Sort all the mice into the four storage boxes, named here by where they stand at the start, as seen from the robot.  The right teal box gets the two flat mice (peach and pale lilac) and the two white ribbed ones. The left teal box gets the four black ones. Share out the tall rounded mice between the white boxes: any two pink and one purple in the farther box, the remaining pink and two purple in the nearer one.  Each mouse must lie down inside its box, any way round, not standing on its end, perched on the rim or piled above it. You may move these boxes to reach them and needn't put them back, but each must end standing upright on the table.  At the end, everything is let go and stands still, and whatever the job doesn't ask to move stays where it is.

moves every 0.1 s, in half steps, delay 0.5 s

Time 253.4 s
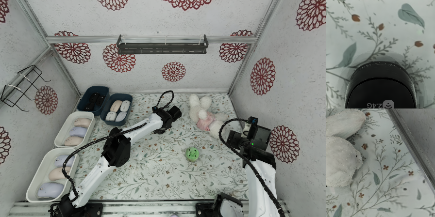C550 R590658335529571564591500459084 L491697377481586547591497541059

L486396474
L483344462503500497490
L470304464512502489490
L454282469520506484490
L412320497520512484490
L381374531517518487490
L356436567513520492490
L351466588513524494490
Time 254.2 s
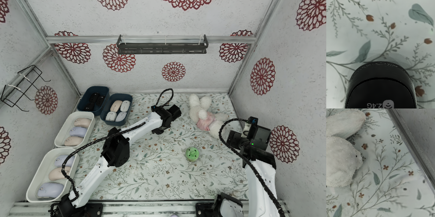C550 R590658335529571564591500459084 L488687373479587545591501541059

L364470588515530494490
L378458583518536491490
L384444585522540491490
L381438586524540491490
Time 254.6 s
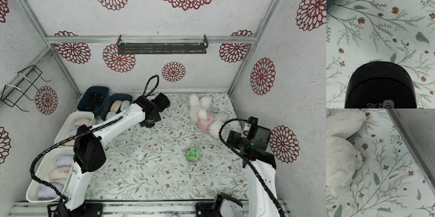C550 R590658335529571564591500459084 L468667373484586549593496537059

L377440586523540493490
L376444582521540495490
L377448580520540496490
L378448585520542496490
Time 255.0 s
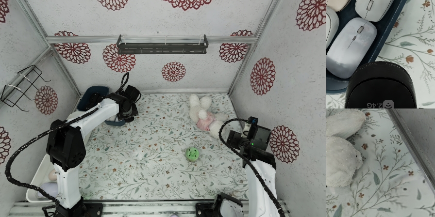C550 R590658335529571564591500459084 L441671384489587547595496530059

L379458592520542498490
L381474588515540499490
L399492571509538499490
L418504558505536498490
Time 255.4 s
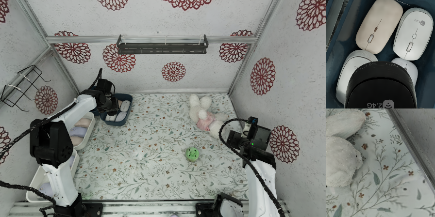C550 R590658335529571564591500459084 L415668394497586550598493519059

L458514541501530496490
L486520529499524496490
L512510515501518496490
L521492512504514495490
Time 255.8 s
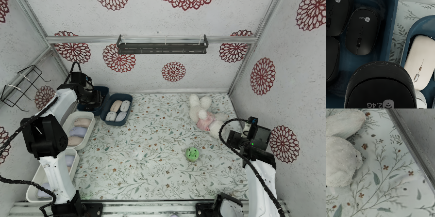C550 R590658335529571564591500459084 L390667408503584555599492506059

L518476510508510496490
L514470513510506497490
L514472515511506498490
L511474517511504498490
